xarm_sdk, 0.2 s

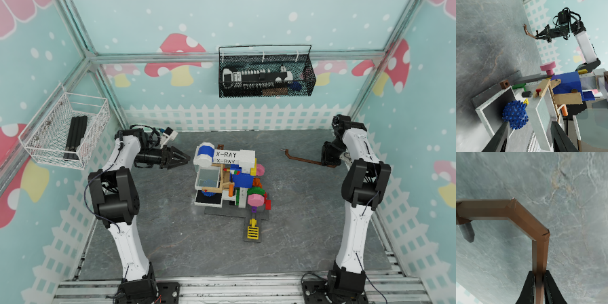R 490 -388 69, 12 7 -99, -97 22 -11, 12. L 402 199 208, 9 -94 -32, -36 -33 87, 47. Camera -121 48 892, 63 -1 -77, -1 -100 0
right.set_servo_cartesian([490.0, -387.5, 68.7, -173.9, 5.7, -102.5])
right.set_gripper_position(111)
left.set_servo_cartesian([402.2, 199.2, 208.4, 110.2, -21.5, -2.5])
left.set_gripper_position(424)

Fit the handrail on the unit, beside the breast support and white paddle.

right.set_servo_cartesian([518.4, -375.5, 86.5, -164.4, 8.1, -89.3])
right.set_gripper_position(0)
left.set_servo_cartesian([402.1, 199.1, 208.7, 110.1, -21.6, -2.4])
left.set_gripper_position(431)
